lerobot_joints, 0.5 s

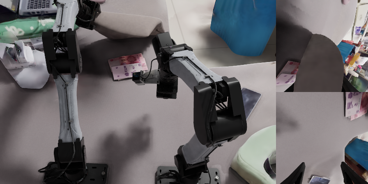R joints 19 76 58 -51 8 -71, 286 -106 127, 37 -1 -93, 93 -4 37, 77. L joints 7 135 135 -52 24 -68, 597 179 184, 60 -34 -73, 68 -27 68, 60. Camera -373 -36 871, 65 3 -76, 4 -100 0
{"right_j1.pos": 18.9, "right_j2.pos": 76.4, "right_j3.pos": 57.5, "right_j4.pos": -50.6, "right_j5.pos": 7.7, "right_j6.pos": -70.5, "right_grip.pos": 81, "left_j1.pos": 6.6, "left_j2.pos": 135.1, "left_j3.pos": 135.0, "left_j4.pos": -52.2, "left_j5.pos": 24.1, "left_j6.pos": -68.3, "left_grip.pos": 63}

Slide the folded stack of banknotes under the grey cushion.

{"right_j1.pos": 18.7, "right_j2.pos": 75.1, "right_j3.pos": 55.9, "right_j4.pos": -51.2, "right_j5.pos": 8.4, "right_j6.pos": -69.4, "right_grip.pos": 81, "left_j1.pos": 6.5, "left_j2.pos": 136.2, "left_j3.pos": 137.1, "left_j4.pos": -54.6, "left_j5.pos": 23.7, "left_j6.pos": -68.6, "left_grip.pos": 38}
